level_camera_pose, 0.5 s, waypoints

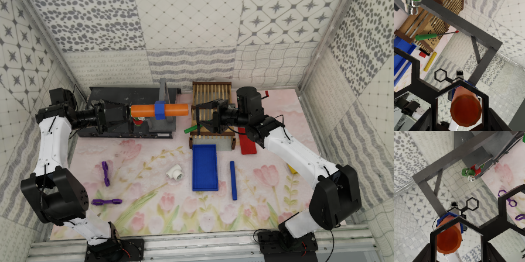R 1 634 505, -87 31 39, 3 82 -57, 56. L -267 630 509, 86 29 42, 1 -83 55, 56. Camera 928, -2 82 57, 100 2 0
R500658376413531539503582443056 L433657377586529542501417555056

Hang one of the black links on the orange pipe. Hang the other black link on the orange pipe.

R500655377412526540502586448015 L433654378586527544500414551015
